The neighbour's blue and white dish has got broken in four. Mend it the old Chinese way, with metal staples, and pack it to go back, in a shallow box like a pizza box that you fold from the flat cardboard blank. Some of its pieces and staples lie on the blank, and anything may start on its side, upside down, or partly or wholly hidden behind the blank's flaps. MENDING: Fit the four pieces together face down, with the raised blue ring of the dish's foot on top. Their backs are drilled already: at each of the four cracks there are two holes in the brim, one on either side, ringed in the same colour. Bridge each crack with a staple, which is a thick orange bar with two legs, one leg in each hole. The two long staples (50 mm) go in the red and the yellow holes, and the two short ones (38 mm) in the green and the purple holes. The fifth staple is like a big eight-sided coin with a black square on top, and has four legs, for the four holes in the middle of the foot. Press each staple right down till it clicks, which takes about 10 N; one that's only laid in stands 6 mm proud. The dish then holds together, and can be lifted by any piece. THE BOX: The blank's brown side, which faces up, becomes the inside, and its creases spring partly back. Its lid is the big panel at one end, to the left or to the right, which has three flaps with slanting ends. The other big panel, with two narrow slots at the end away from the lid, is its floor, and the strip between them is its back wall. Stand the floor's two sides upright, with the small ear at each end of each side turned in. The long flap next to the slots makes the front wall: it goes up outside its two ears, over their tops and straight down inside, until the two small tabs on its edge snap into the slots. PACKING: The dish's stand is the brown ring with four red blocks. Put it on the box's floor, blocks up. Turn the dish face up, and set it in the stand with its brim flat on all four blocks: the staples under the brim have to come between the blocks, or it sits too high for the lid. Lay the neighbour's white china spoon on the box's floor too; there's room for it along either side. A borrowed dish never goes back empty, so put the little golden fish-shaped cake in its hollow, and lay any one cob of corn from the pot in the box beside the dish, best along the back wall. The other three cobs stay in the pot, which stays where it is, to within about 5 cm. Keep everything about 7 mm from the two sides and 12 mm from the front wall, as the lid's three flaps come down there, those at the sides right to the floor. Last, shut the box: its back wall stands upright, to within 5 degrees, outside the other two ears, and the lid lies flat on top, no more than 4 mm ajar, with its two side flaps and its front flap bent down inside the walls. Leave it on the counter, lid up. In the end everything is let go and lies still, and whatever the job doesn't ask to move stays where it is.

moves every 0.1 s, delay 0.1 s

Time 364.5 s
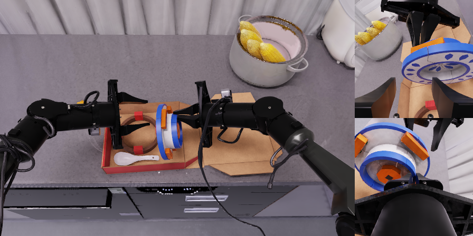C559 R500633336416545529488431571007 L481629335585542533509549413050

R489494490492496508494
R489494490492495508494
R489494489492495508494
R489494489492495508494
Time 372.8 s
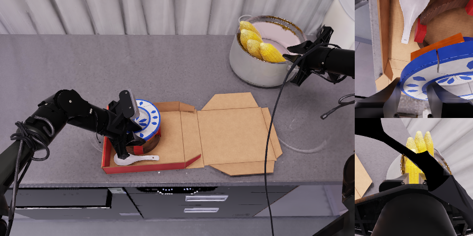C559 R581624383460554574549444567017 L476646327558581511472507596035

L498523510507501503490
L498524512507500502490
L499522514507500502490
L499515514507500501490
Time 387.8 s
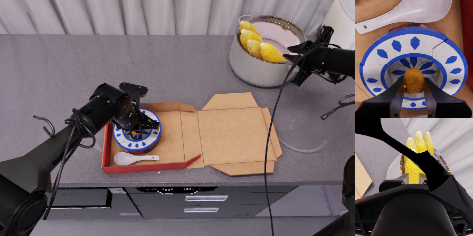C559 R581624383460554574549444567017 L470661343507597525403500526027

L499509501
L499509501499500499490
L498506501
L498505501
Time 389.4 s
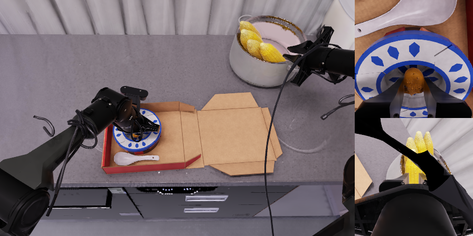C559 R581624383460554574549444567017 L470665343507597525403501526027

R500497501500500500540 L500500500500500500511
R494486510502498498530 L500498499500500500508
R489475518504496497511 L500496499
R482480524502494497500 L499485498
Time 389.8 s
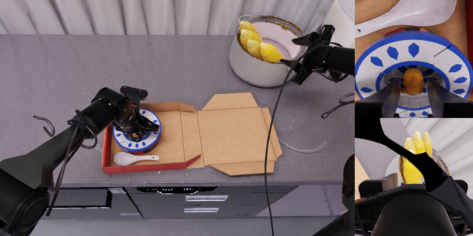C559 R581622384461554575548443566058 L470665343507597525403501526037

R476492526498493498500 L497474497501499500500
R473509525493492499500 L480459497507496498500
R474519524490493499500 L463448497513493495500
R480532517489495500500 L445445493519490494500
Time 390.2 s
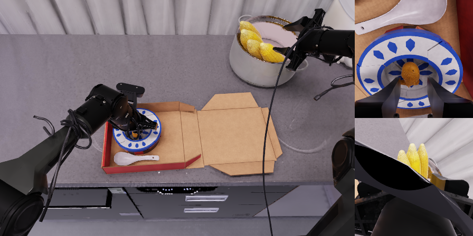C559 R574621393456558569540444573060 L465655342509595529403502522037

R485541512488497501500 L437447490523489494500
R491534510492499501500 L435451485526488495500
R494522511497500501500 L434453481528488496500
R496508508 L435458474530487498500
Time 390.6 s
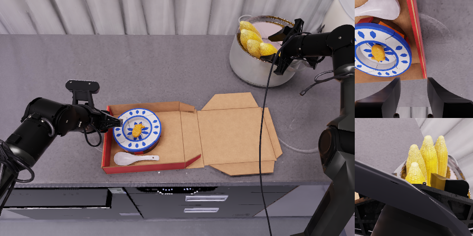C559 R570633396453565560539454580060 L446641336509586550401504510037

R497500507 L436462470531486500500
R498496505 L440468463533485503500
R499496504 L442471459535484505500
R498496504 L453478463531486507500
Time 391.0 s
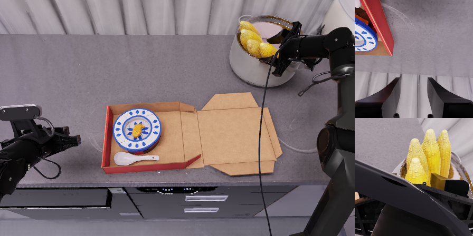C559 R571636397454565560539454580060 L424631322498565576400504494037

R498495503 L463482470527487508500
R497494503 L480487487518493505500
R497493503 L491489500511497503500
R496493503 L497489509506500502500
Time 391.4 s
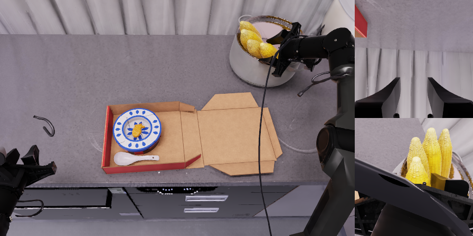C559 R571636397454565560539454580060 L413627309482543588402500480037

R496493503 L499490511504501501500
R498493503 L500491511504501501500
R499494502 L500491511504501501500
R498495501 L500492510
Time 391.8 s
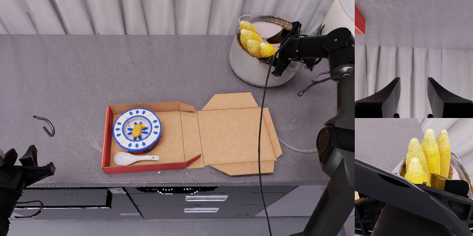C559 R571636398454565561539453579060 L413626309482541589402500480037

R499498500 L500496508
L500497505
L500497502
L500497501
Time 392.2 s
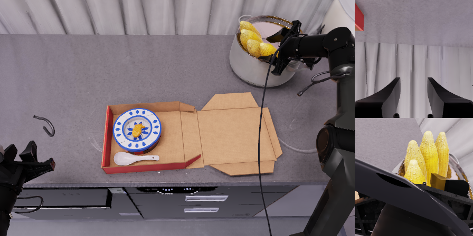C559 R570635398454564561539453579060 L412625311482540590402500480037

hold
hold
hold
hold
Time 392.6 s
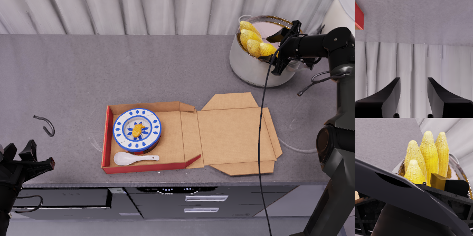C559 R570635398454564561539453579060 L412624311482539590402500481037

hold
hold
hold
hold
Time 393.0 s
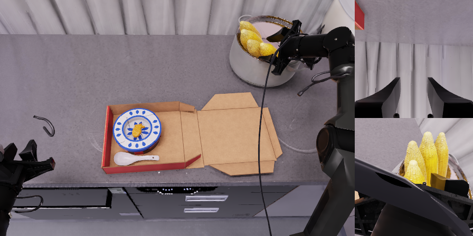C559 R570635398454564561539452579060 L413624312483539590402500481037

hold
R500501500499500500460
R499501500499500500460
R499500500499501500460
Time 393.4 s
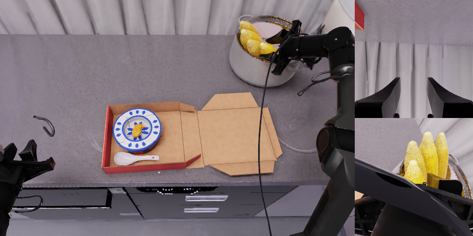C559 R570635398454564562539452579042 L412624312482539590402500481037

R500501500499500500465
R500501500499500500465
R499500500500500500465
hold
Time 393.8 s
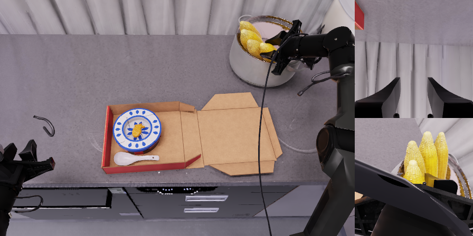C559 R570635398454564562539452579037 L412624312482539590402500481037

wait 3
R496496499500500499490
R492491498500500497490
R488483497502500491490
R485476496503500486490
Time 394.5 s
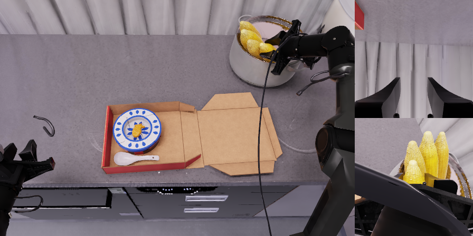C559 R570635398456566561539452579037 L412624312482539590402500481037

R483471495505499481490
R483467495507499478490
R487467496508499475490
R494469498510500474490
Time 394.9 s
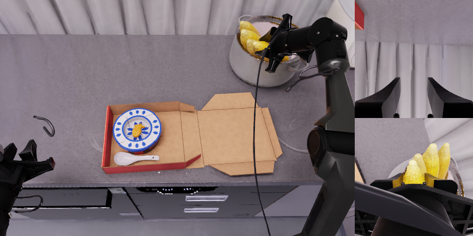C559 R564631397468573561528446579037 L412624312482539590402500481037

R500470501511501473490
R504470503512501472490
R507470504513502471490
R508469505513502470490
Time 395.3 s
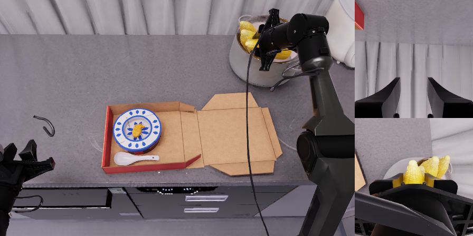C559 R560627395487577563509438578037 L412624312482539590402500481037

R509469506513501473490
R511470507513501476490
R512472507511501483490
R513474507511501488490
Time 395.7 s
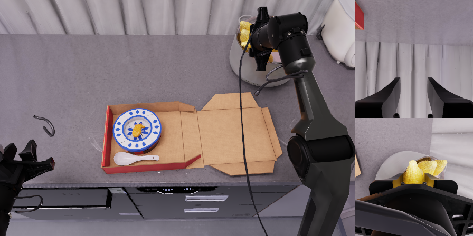C559 R558625394500576565497435576037 L412624312482539590402500481037

R515476507510500491490
R515476507509500492490
R514477508509500492490
R514478508509500492490
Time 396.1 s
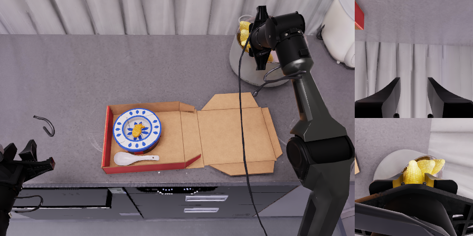C559 R558624394502575567495434575037 L412624312482539590402500481037

R513481507508500492490
R510484505506500494490
R507490502504500496490
R504495501
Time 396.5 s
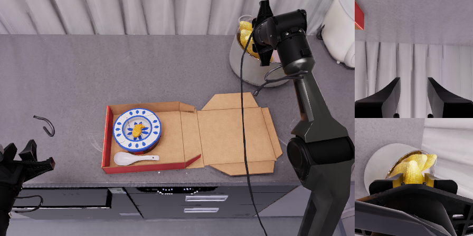C559 R560620396506570571490429570037 L412624312482539590402500481037

R502499501
R501503500
R501504500
R500504500
R500503500
R500503500
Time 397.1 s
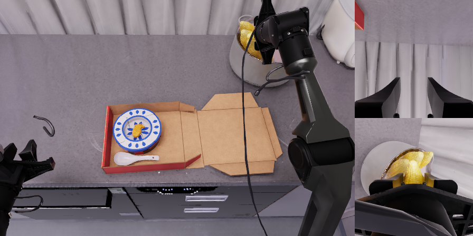C559 R561619396507569572490428569037 L412624312482539590402500481037

hold
hold
hold
hold
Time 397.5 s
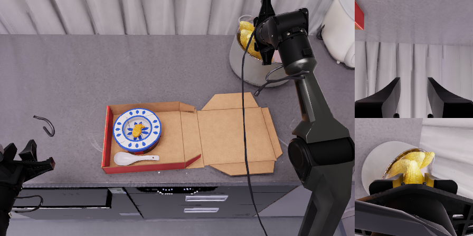C559 R561619396507569572490429569037 L412624312482539590402500481037

hold
R485498497500495498490
R470497495499489496490
R446497486499481492490
R426497478498474490490
R416501468496469489490
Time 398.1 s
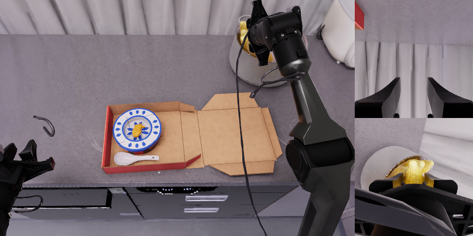C559 R553619394503569572478430568037 L412624312482539590402500481037

R416505462495468489490
R423514454493469488490
R429520449492469487490
R436527443491470486490
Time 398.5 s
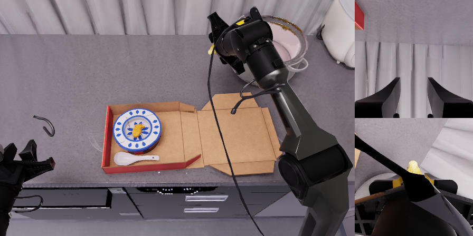C559 R528620383487573568446438557037 L412624312482539590402500481037

R441532440490470486490
R448537436489470486490
R454540433488470486490
R461544430487471485490
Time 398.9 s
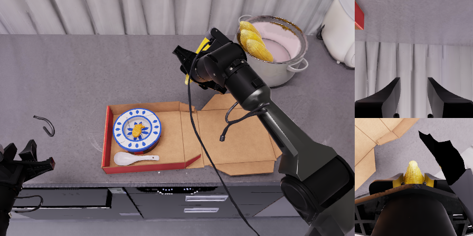C559 R510629364479581555421453538037 L412624312482539590402500481037

R467546428487471485490
R475546429487473485490
R481546431486475485490
R487541440487479487490
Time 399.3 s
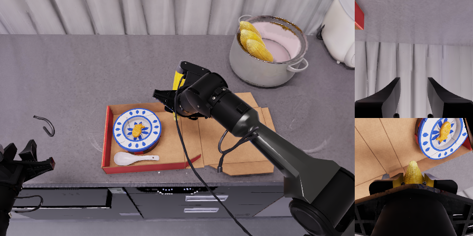C559 R501640343477589540406470513037 L412624312482539590402500481037

R492537446488482489490
R497531458490488491490
R499526468491492493490
R499527478492496495490
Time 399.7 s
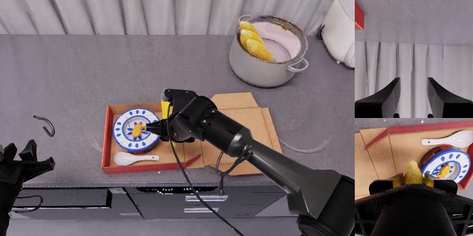C559 R498648328480593530402480494037 L412624312482539590402500481037

R499530485493498497490
R499532488493500497490
R500532489493501497490
R500525489493501497490
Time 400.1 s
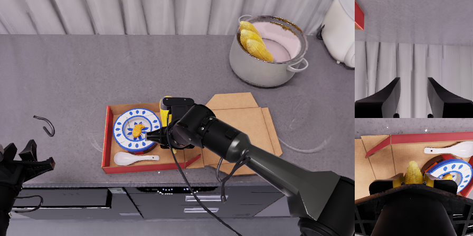C559 R498653327479593529402481492037 L412624312482539590402500481037

R500521490493502497490
R500518490493502497490
R501518490493502497490
R501518489493502497490
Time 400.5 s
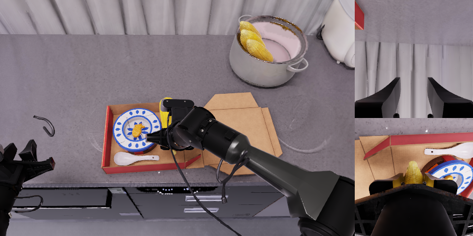C559 R498654327479593530402480491037 L412624312482539590402500481037

R501518489493502497490
R501515491493502497490
R501510493495501498490
R502505495497501498490
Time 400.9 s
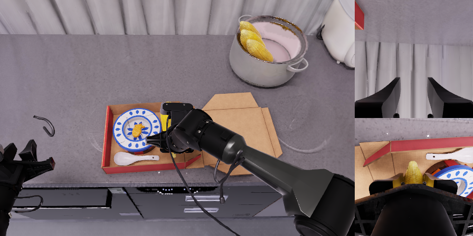C559 R498658325481595526402482494037 L412624312482539590402500481037

R501500497
R501499498
hold
hold
